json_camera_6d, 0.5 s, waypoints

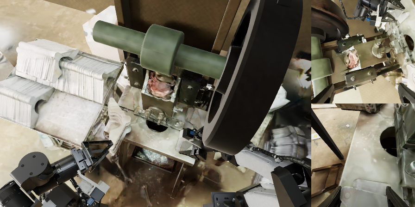R 109 161 880, -79 12 60, 21 -86 46, 63. L -138 126 628, 81 -37 46, -30 42 86, 88. Camera 895, 1 -45 -90
{"right": {"position": [0.109, 0.161, 0.880], "rotation": [-0.571, -0.494, -0.656, 0.214, -0.861, 0.462], "gripper": 0.063}, "left": {"position": [-0.138, 0.126, 0.628], "rotation": [0.509, 0.830, -0.227, -0.300, 0.418, 0.857], "gripper": 0.088}}

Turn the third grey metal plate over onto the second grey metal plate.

{"right": {"position": [0.113, 0.163, 0.885], "rotation": [-0.612, -0.403, -0.680, 0.158, -0.905, 0.394], "gripper": 0.052}, "left": {"position": [-0.139, 0.138, 0.635], "rotation": [0.510, 0.794, -0.331, -0.279, 0.517, 0.809], "gripper": 0.089}}
